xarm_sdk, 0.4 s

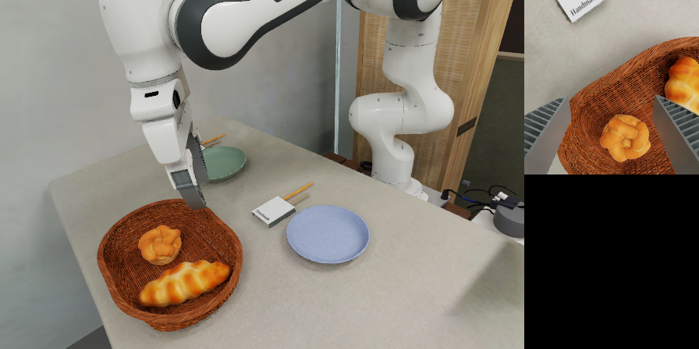R 555 -99 142, -7 3 -100, 55 84 -1, 85. Camera 745 412 514, -47 -69 -56, -78 62 -11
arm.set_servo_cartesian([555.0, -98.9, 142.1, -179.2, -4.1, 146.9])
arm.set_gripper_position(837)

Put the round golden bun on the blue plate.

arm.set_servo_cartesian([614.9, -114.0, 125.9, -178.6, -1.7, 139.3])
arm.set_gripper_position(850)
